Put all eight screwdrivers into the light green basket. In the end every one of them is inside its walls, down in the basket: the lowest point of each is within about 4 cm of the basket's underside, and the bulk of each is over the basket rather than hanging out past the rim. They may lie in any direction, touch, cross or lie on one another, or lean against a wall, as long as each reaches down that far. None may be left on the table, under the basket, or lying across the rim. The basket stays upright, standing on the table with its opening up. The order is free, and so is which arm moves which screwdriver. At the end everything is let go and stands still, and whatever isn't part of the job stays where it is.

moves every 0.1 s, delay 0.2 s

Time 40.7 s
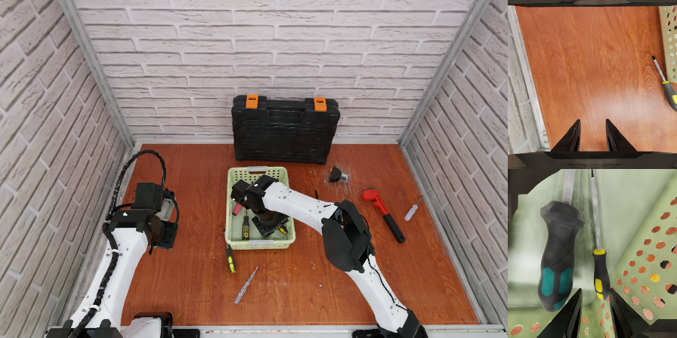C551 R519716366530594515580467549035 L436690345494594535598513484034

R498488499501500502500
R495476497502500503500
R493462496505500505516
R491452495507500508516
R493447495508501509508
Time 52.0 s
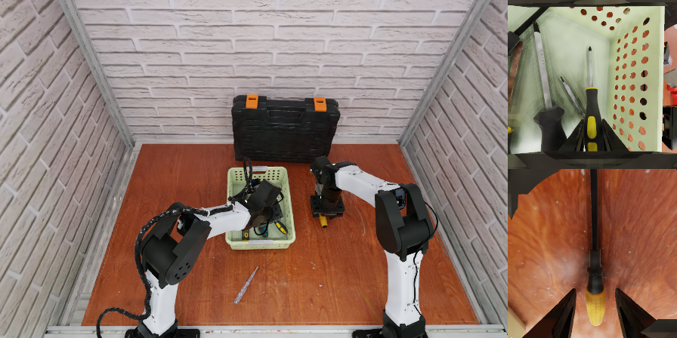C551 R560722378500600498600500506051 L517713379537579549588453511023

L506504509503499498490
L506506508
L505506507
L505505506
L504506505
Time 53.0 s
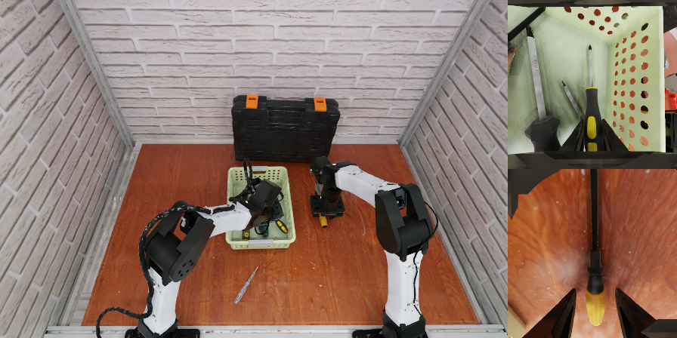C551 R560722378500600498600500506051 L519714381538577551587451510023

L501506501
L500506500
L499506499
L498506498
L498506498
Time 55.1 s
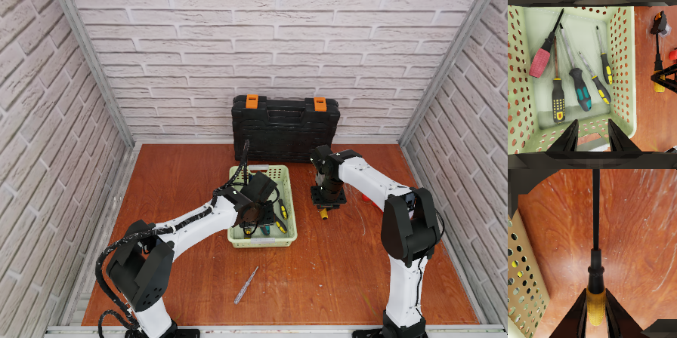C551 R557707379498600502600502505022 L508695361530588536595469496040

R470451494504510504490 L480484449498516509500
R467457493504510503490 L478491448498516511500
R464468492502511503490 L477496448498516511500
R463480492500511502490 L478496449498515511500
R463488492498511501490 L477497452499515511500
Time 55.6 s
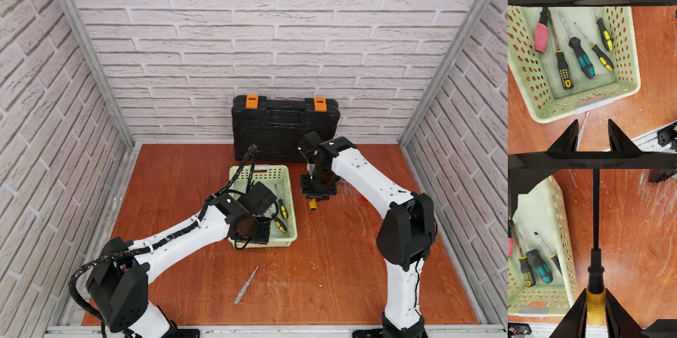C551 R543691377494599508600506499022 L503692342525594524595481477040

R463490493498511501490 L476499453499515511500
R463493494498511501490 L476504455500515510500
R465497494498512500490 L475507457500514510500
R470508494497512499490 L477513462500513510500
R475516494497512499490 L480516467500512509500
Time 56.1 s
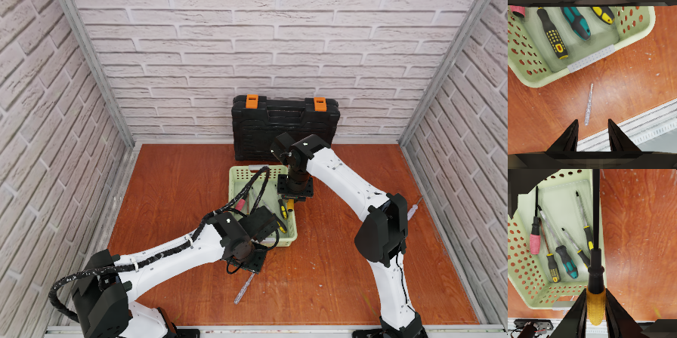C551 R527691375494600506599507492022 L498695326517597516591490460040

R484521496497511498490 L484519476501509506500
R488522499498510499490 L487520483502507503500
R492520503499508500490 L493517492504504500500
R494519504500507500490 L498513498505503497500
R496512503501505500490 L502504501505502496500
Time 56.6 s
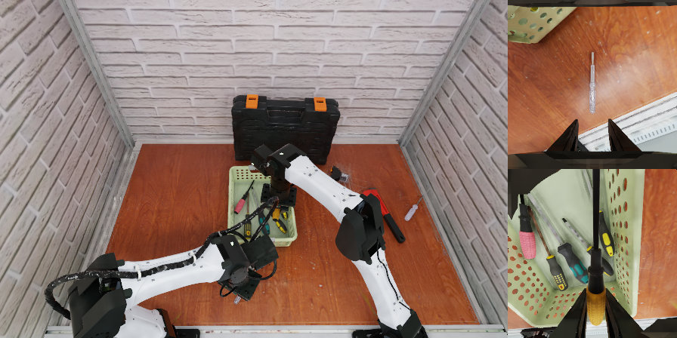C551 R519701372498600499599502483022 L492706314506599509586499449040

R496511503501504500490 L503504503505502496500
R497509503501503500490 L503504503505501496500
R498508503501503500490 L501505501504501497500
R499508502 L500501501504501498500
R500507502 L500497501504501498500
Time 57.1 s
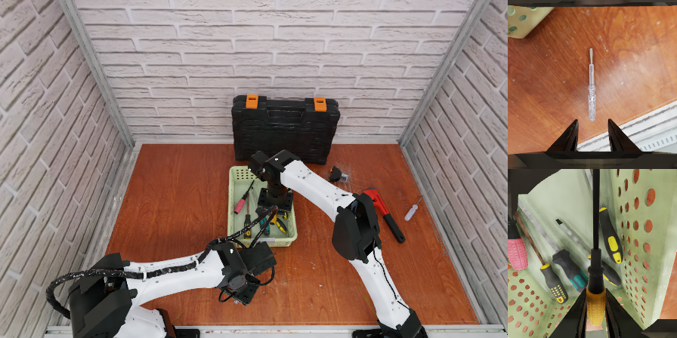C551 R517708373499600498598501480022 L492711314508599510585499448040

R499506502 L500496501503501499500
R499503503 L498496500503501499500
R498501504502502501490 L498496500503501500500
R498501504502502501490 L498496500
R499502503 L499495500
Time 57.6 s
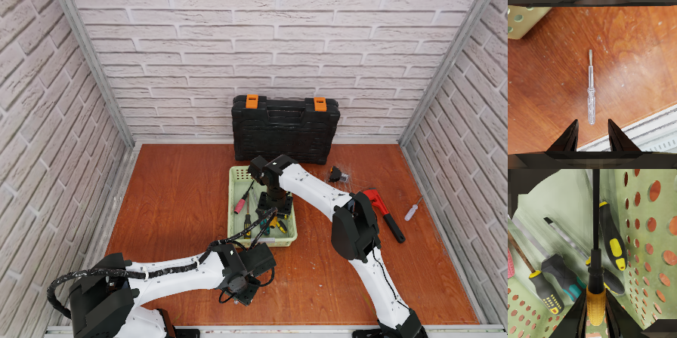C551 R518713372500600497598500479022 L492712314508599511585499448040

R500502502 L498496500
L498497500
R499498502 L498500499
R499497502 L498501499
R500497502
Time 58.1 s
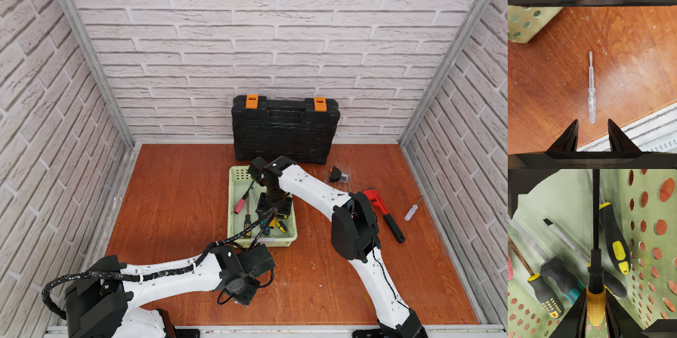C551 R517714373499600497598500479022 L492711314509599514585499447040

R500497502
R500497502
R500497502
R500497501
R500497502
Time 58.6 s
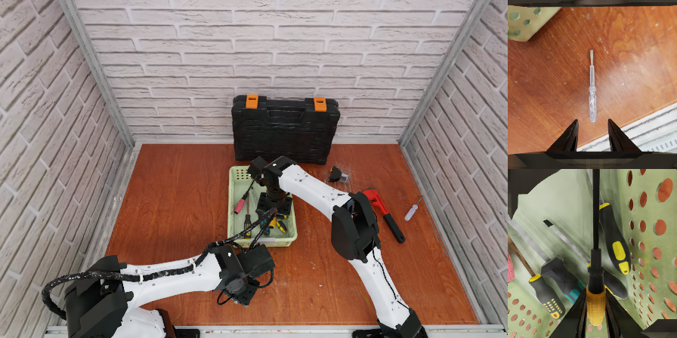C551 R517714373499600497598500478022 L491711314509599513585500447040

R500497502
R500497501
R500497501
R500497501
R500497501
R500497501
R500497501
R500497501
R500497501
R500498501
R499497501
R499497501
R500498501
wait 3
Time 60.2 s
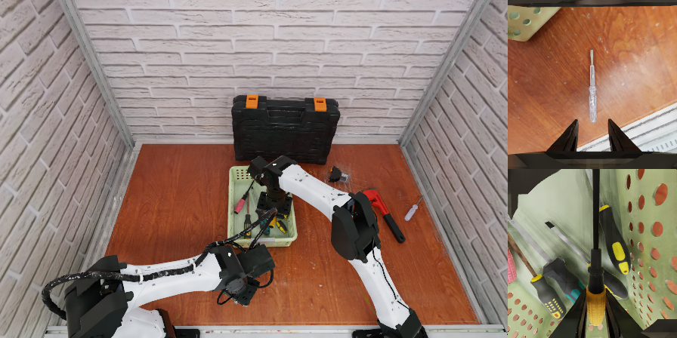C551 R517714373499600498597500477022 L491711314509599513585500447040

R500499500500500500514 L501508501
R500499500500500500514 L501515502
R500499500500500500512 L502515502
L505514503
L508511505501500497500
L507511505501500497500
L507510505501500497500
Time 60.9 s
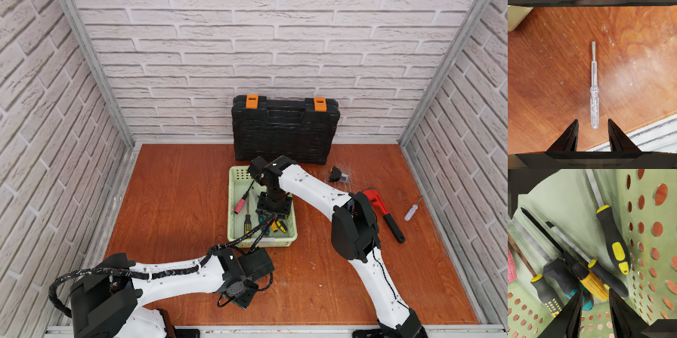C551 R517714373499600498597500477034 L491717314507599512585501447040

L506509505501500497500
L506508506501499497500
L506508506
L505508505
L505505504
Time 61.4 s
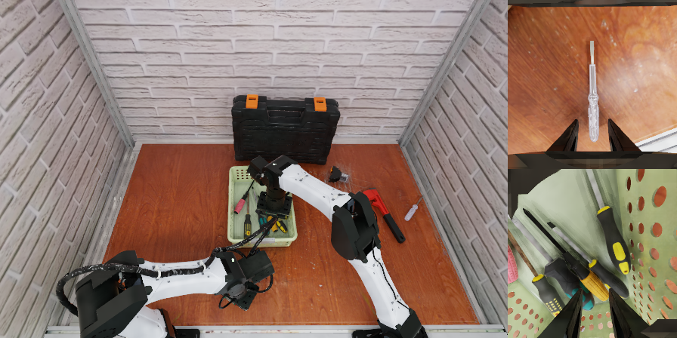C551 R517713373499600498597501477034 L491721314507599513585501447040

L504504504
L503504503
L503504503
L503504503
L503504503
L503504503
L503504503
R500488500 L503504503
R500476500 L503504503
R501464500502500501512 L503504503500500499460
R504462497502501501512 L503504503500500499460
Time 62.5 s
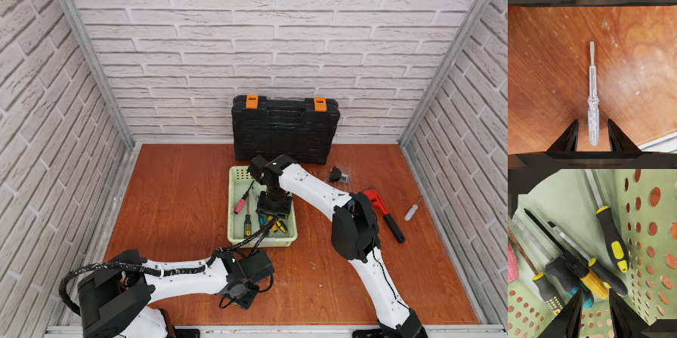C551 R517711374499600499597501477034 L491721314507599512585500447040

R510462494501501500506 L501504503500500500482
R511457494503502501500 L499503503500500500488
R518455496506504502500 L499492503501500500488
R526458497508505502500 L499481503501499499488
R537473498509506502500 L500467504
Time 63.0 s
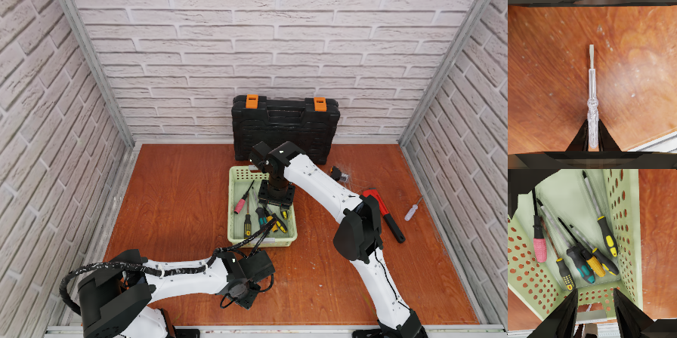C551 R517696374495600504597505477046 L493721314509599512585499447013

R543490501509507501500 L502453506503499496490
R545504506510507501500 L506446510504500495490
R540508512513506502500 L503447511503500495490
R537509513514505502500 L502452514502500498490
R536507514515505502500 L501455516501500498490
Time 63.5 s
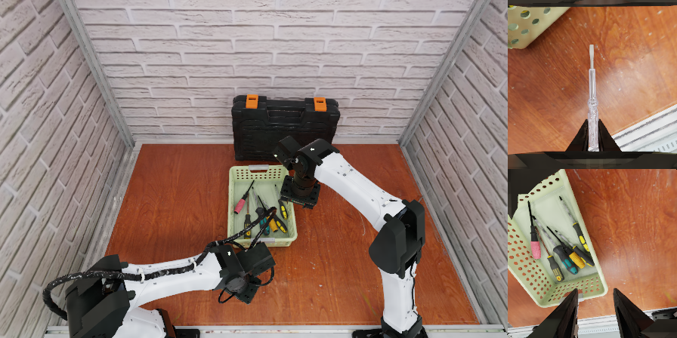C551 R534686369496599512595507470046 L494710316513598514585497447013

R536505515516505502500 L505459522501497497490
R538505514516504501500 L507464527501494497490
R539506513515504499500 L510474532500490497490
R540506513514504498500 L512482536499486497490
R540506513514505498500 L513488538499483496490
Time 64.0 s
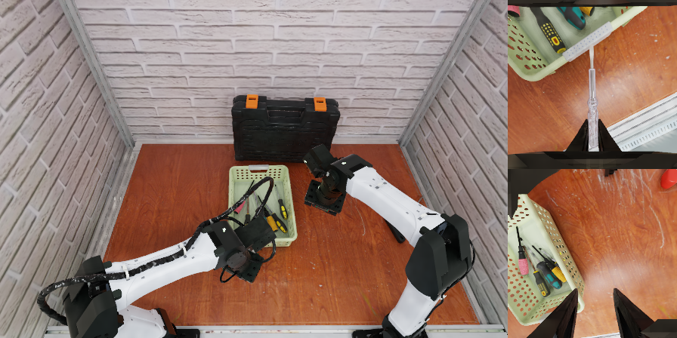C551 R554688369497596527592513463046 L496694327515597518588495453013

R541506512513505497500 L515490540500480495490
R541506511512505496500 L516491541500479494490
R541506510512505496500 L518491543501479493490
R542506510512505495500 L518490545501478493490
R543507509511505495500 L519490545501478494490
